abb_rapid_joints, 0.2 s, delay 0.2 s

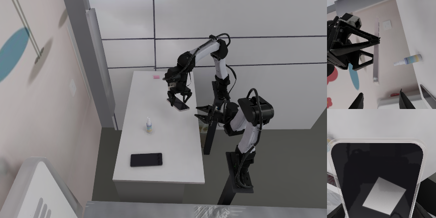R joints 40 113 105 -69 -8 100, 315 -13 156, 9 27 -96, -85 -49 -21, 79. L joints -76 94 14 75 -56 104, 210 43 145, 94 -34 -3, 7 29 -95, 41. Camera 370 914 1032, 2 -71 -71, -100 -3 0
T_ROB_R: MoveAbsJ [40.0,113.1,105.5,-69.1,-7.9,100.1], vmax, fine, tool0;
T_ROB_R: g_MoveTo 79.2;
T_ROB_L: MoveAbsJ [-76.0,93.7,14.4,75.2,-55.9,104.4], vmax, fine, tool0;
T_ROB_L: g_MoveTo 40.8;

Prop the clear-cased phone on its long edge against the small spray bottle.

T_ROB_R: g_MoveTo 38.4;
T_ROB_L: MoveAbsJ [-76.0,92.9,14.5,75.0,-55.9,104.4], vmax, fine, tool0;
T_ROB_L: g_MoveTo 40.3;
